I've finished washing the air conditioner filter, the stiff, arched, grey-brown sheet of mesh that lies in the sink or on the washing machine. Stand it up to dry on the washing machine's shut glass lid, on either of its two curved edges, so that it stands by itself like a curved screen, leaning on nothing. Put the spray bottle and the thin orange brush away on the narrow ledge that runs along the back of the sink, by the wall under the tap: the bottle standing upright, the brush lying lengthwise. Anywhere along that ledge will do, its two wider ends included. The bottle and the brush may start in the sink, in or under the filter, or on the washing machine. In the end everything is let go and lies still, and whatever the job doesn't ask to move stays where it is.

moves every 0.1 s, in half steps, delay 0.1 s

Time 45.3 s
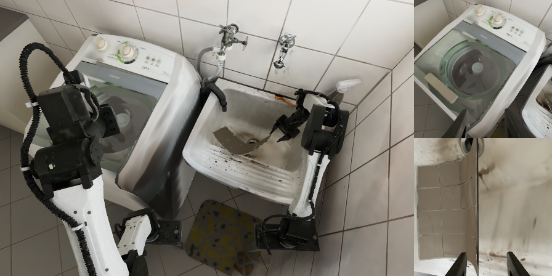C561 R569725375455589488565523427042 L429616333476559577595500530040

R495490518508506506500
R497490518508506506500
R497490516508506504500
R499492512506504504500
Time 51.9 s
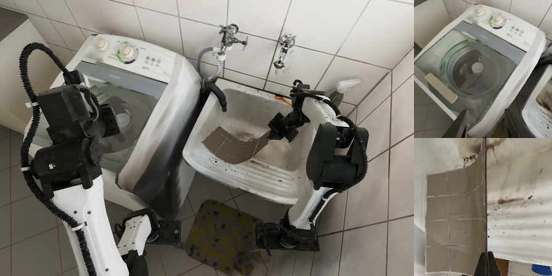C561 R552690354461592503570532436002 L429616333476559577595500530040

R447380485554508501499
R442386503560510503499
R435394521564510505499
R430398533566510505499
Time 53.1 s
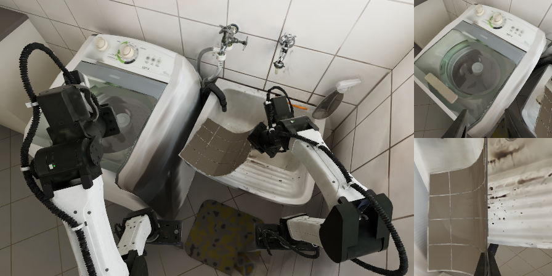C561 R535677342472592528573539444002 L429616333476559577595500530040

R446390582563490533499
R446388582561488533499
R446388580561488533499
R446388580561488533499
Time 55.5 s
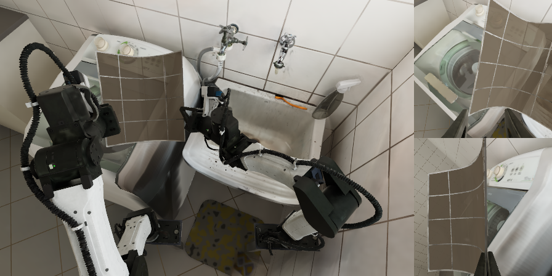C561 R472649361426511567554568550002 L429616333476559577595500530040

R464440574559518515499
R465444570559516515499
R467452567557516513499
R467462563556514511499
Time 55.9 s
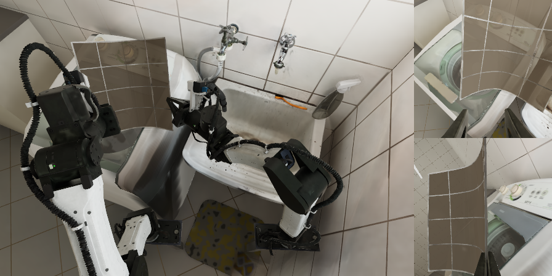C561 R461643367424489565550554568002 L429616333476559577595500530040

R467470559554514509499
R465476556552512508499
R467480557552512506499
R467488557550512506499
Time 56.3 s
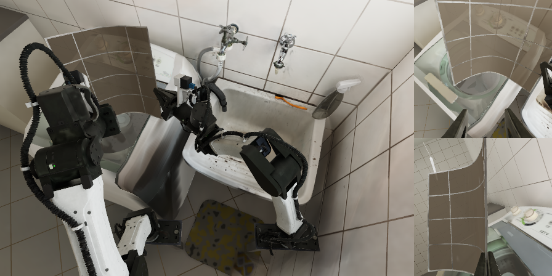C561 R451638372423470556546534582002 L429616333476559577595500530040

R467496557548512504499
R467504557546512504499
R465514556544512502499
R467522559540512500499
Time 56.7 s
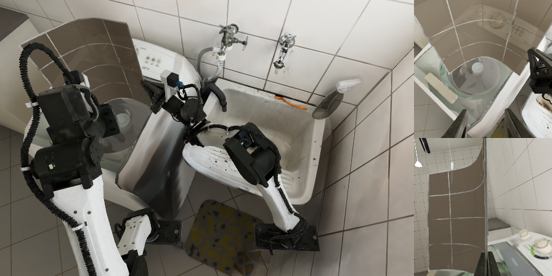C561 R442633375422454543543510590002 L429616333476559577595500530040

R483530555524514499499
R489542554510516500499
R493550556500518500499
R493554560496518502499
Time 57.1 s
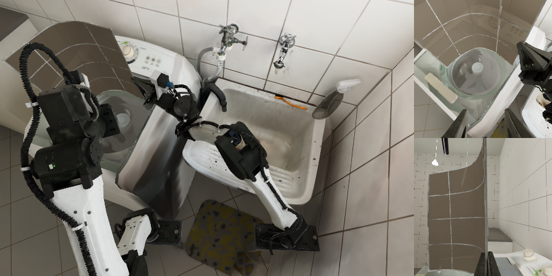C561 R436632376421448532541495591002 L429616333476559577595500530040

R493562560492516500499
R493564560488516499499
R495564560484516499499
R497564560482518497499
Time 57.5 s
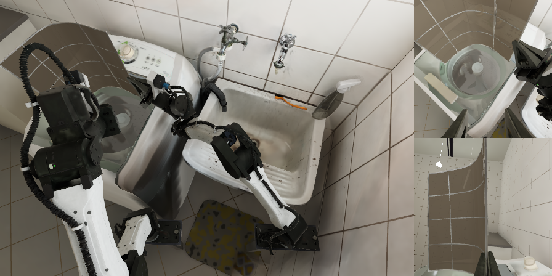C561 R433633377422445529541490591002 L429616333476559577595500530040

R495568562482518497499
R493572566480518495499
R497576566478518495499
R501578566476518493499
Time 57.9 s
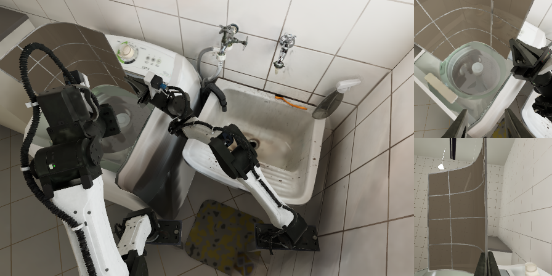C561 R431632377422443527541488591002 L429616333476559577595500530040

R505574564476518495499
R507570564476518495499
R507570562476518495499
R507570562476518495499
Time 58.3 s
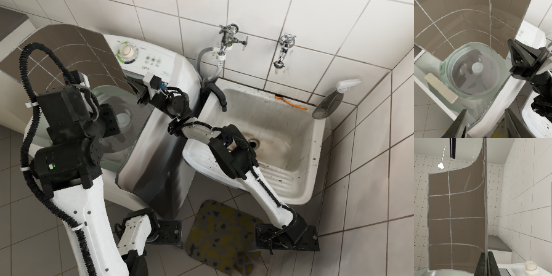C561 R430634377422444528541488591002 L429616333476559577595500530040

R509562560478516495499
R514542553482516499499
R516510537488514503499
R521486527496512508499
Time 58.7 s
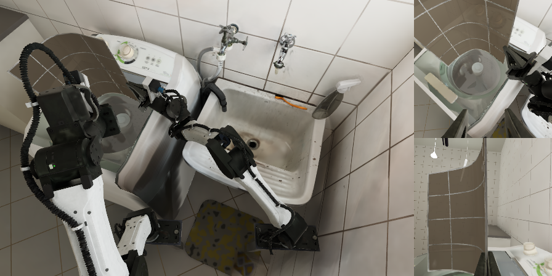C561 R428645382420452536544494590002 L429616333476559577595500530040

R521476517500508508499
R516480509502504506499
R510486502
R504486494
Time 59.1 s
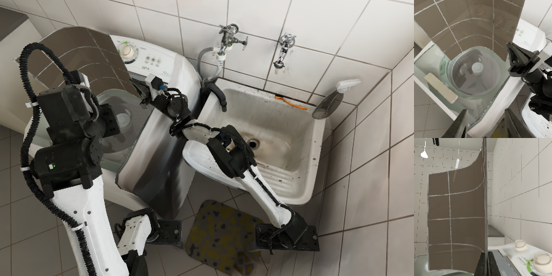C561 R431643385423450540548496588002 L429616333476559577595500530040

R500486490
R500488490
R500488490
R500488490
R500488490
R500488490
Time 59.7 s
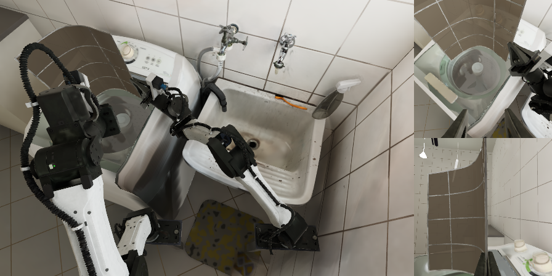C561 R431643385423450540548497588002 L429616333476559577595500530040

R498490492
R498492492
R498494494
R500494496
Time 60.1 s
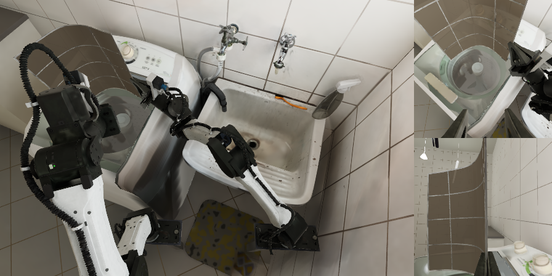C561 R431643385424449540548496588002 L429616333476559577595500530040

R500496498
R500496498
R498496498
R500496498
